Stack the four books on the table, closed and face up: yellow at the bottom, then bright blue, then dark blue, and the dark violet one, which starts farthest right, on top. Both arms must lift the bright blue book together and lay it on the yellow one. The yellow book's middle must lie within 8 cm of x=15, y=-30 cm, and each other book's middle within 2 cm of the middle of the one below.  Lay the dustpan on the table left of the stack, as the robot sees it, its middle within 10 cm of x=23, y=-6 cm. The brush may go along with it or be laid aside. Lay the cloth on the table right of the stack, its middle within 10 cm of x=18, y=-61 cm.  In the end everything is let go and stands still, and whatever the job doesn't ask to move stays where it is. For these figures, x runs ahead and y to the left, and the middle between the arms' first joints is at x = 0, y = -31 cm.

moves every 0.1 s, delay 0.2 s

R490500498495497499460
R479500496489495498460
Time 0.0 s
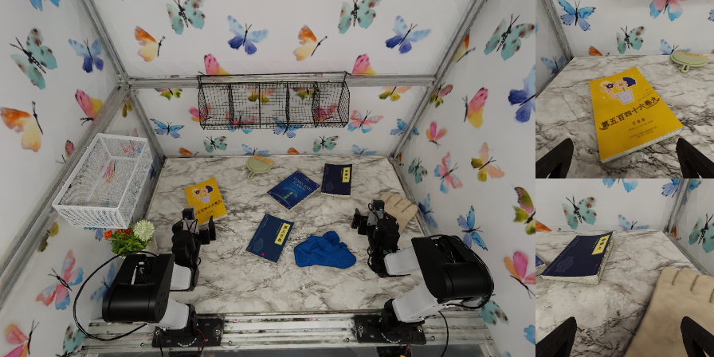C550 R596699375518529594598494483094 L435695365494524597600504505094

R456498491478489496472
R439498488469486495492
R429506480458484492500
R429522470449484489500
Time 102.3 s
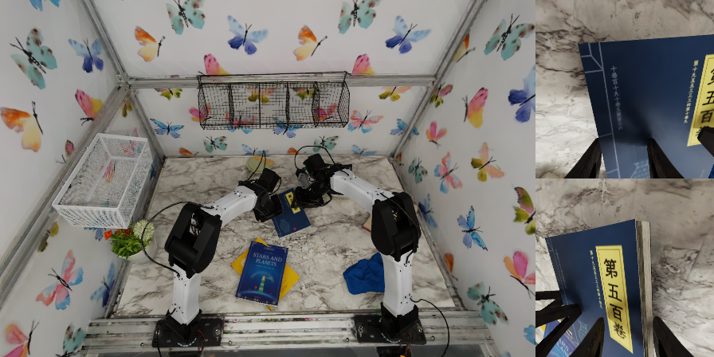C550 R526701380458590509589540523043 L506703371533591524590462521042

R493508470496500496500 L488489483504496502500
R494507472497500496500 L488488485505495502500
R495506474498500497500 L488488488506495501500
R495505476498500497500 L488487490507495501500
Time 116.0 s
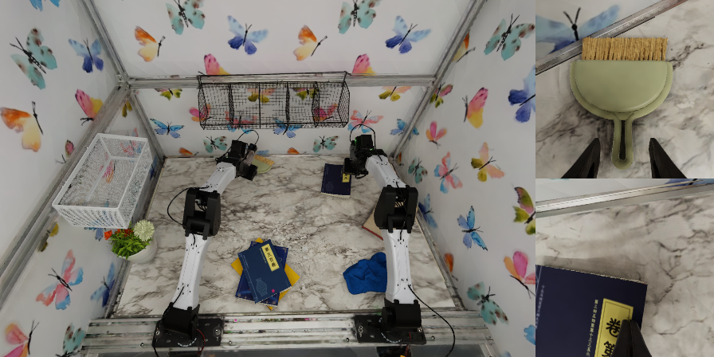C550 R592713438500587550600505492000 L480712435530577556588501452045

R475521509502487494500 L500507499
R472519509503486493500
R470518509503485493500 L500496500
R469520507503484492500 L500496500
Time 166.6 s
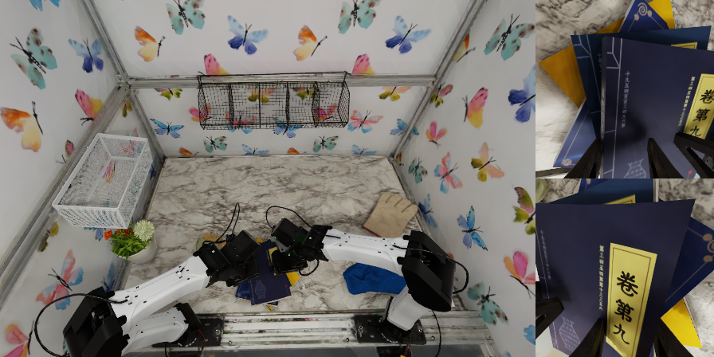C550 R506705322460592502588538528043 L485701318530592524589464527042

R495494516507503502500 L497499508504497500500
R497495512505502502500 L498499506502498500500
R498496508503502501500 L499499503
R499497505
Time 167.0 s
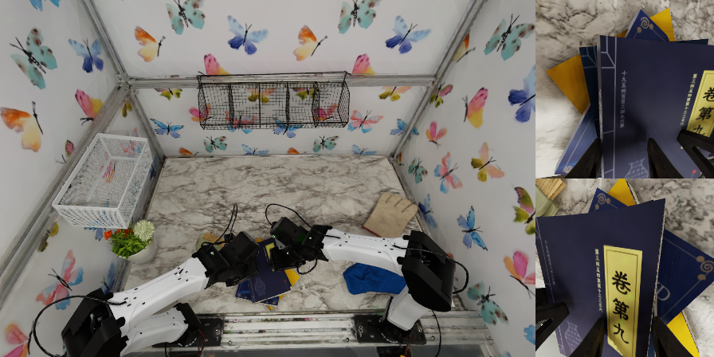C550 R504704326458590509588538529043 L484701320529591529589463528042

R500497502
R500498501
hold
hold
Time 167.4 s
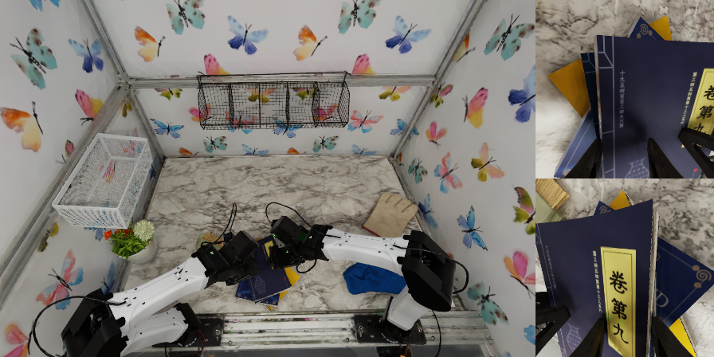C550 R504703327458590511588538529043 L484701321529591530588463528042

R500500498
R501500497
R501501497
R501501497
R501500497
R501501497
R508501500499499499537 L493500497500500500538
R515501502499499499537 L486499495500500500538
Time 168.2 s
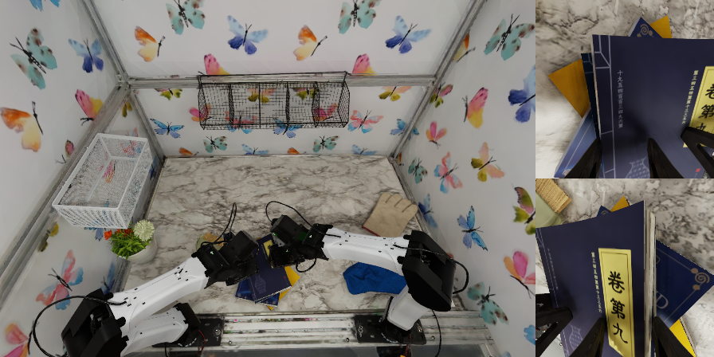C550 R504703328457590511588538529043 L484701320529591529588463529042

R520502503499500497520 L481501493499500503520
R516504499499499496500 L485502492499501504500
R517504497498499494500 L483501489497501507500
R519499497498499493500 L481497488496501508500
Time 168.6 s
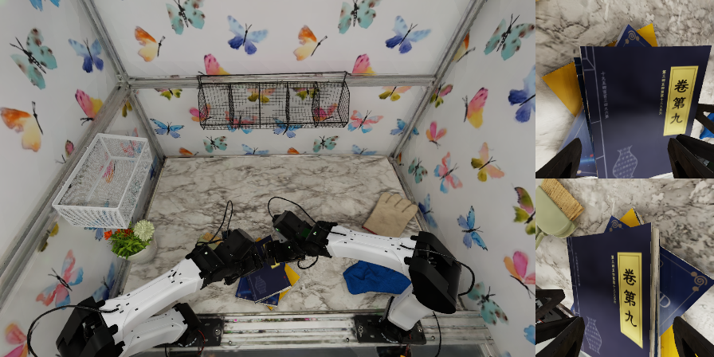C550 R503698329452587512585543529080 L485697322535588532585456528079

R525483500498500493500 L476481488496500508500
R530471502499500492500 L471469488497500508500
R545472505498500491500 L459471494496500510500
R560483506497500488500 L446481497494501512500
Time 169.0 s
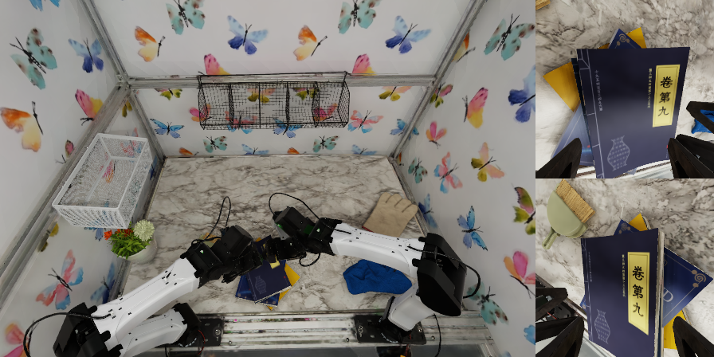C550 R503689330448585512583547530080 L485688323538586534584452526079

R571503504495500483500 L438500497491501516500
R574516504494501480500 L439511492488503517500
R563523499493500481500 L451517484487505516500
R555524496493500482500 L461519481486505514500
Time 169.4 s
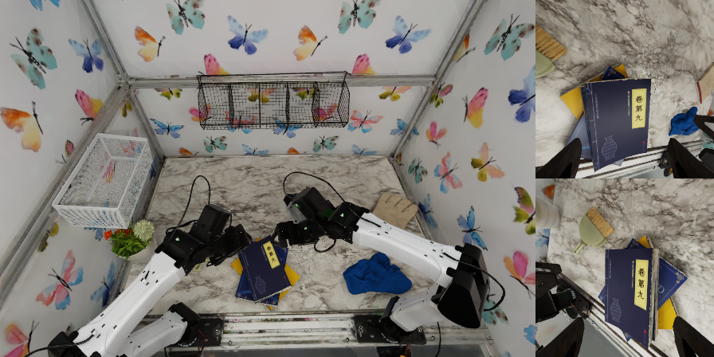C550 R513675335444581515581550532080 L474675331538583541582449527079

R543525493494500483500 L473521476486505512500
R535526491494500484500 L479522474486504511500
R531527491494501484500 L482522473486502511500
R530527492494502484500 L482522473487501511500
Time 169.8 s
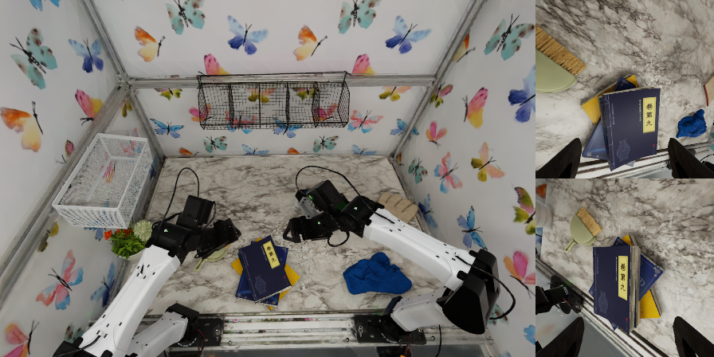C550 R519674336445583514581548533080 L469674333537584539584451524079

R529527493494502484500 L482522475487499510500
R529527493494502485500 L482522475487499510500
R527525494494503486500 L483521476487498510500
R523523494495502487500 L485519479488498508500
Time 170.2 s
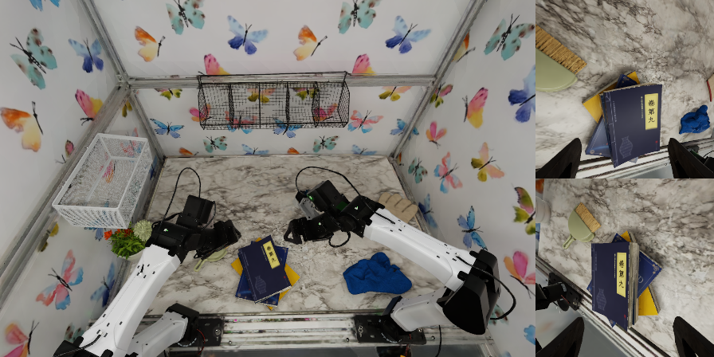C550 R520675335447584512582547533080 L468675332537585537585453523079

R517519493495502490500 L487517481490499507500
R511514494496501493500 L491514485492499505500
R506509496497501496500 L494509488494499503500
R502505498 L497504493496500501500
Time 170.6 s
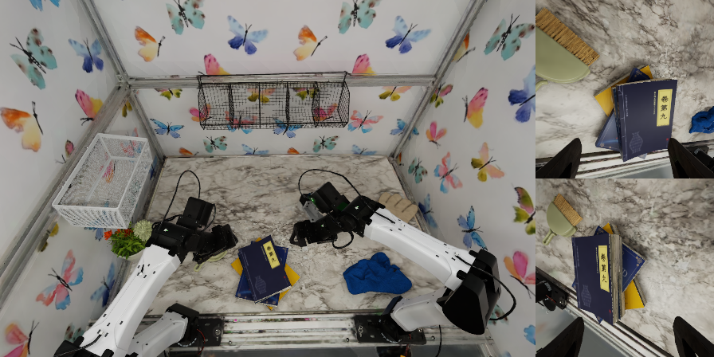C550 R526680334455589511587540530080 L465678328531590531588460527079

R500503499 L500501497
R498501500
hold
R498499501 L502499501
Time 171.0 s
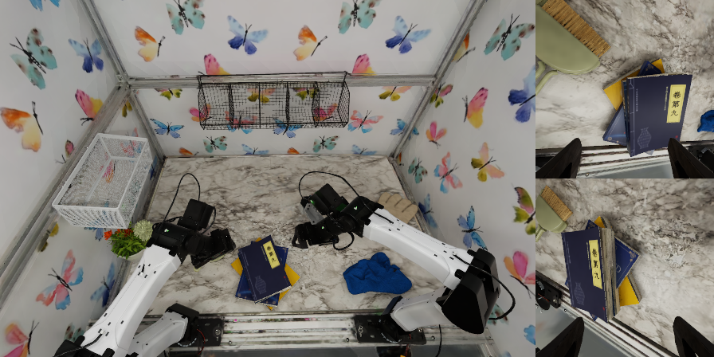C550 R527681334458590510588538530080 L464679326529591528588463528079

R498498501 L501499501
R498498501 L501499502
R498498501 L501499501
R499498501 L501499501
R499498501 L501498501
R499498501 L501498501
R499498501 L501498501
R499499501 L501498501
R499498501 L501498501
L501499501
hold
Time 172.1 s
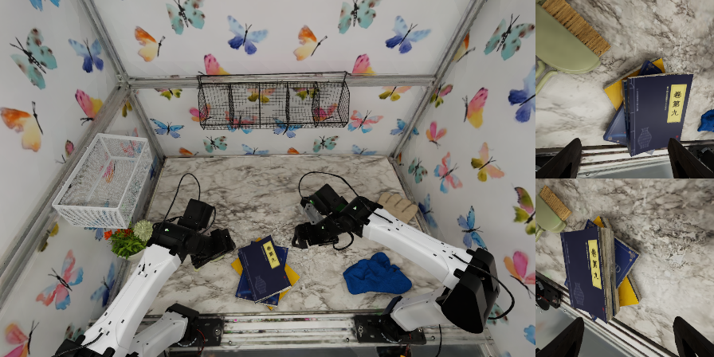C550 R526681334458590510588538529080 L464680326530591528588463528079

hold
hold
hold
hold
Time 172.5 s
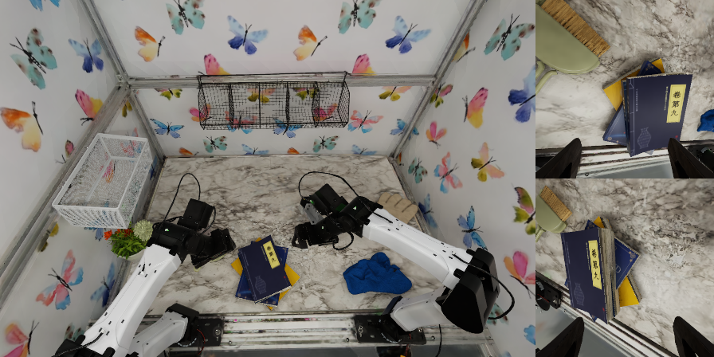C550 R526681334458590510588538529080 L464679327530591528588462528079

hold
hold
hold
hold
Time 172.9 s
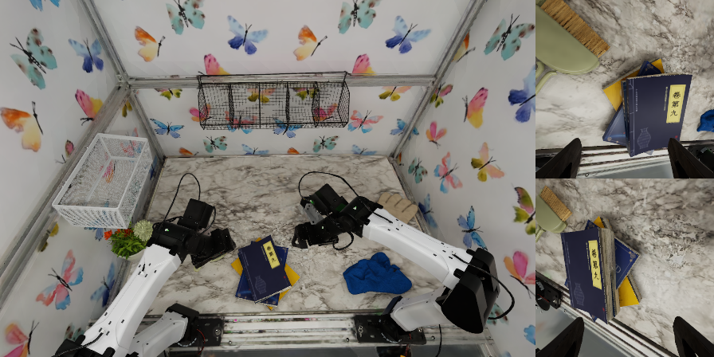C550 R526681334458590510588538529080 L464679327530591528588462528079

done
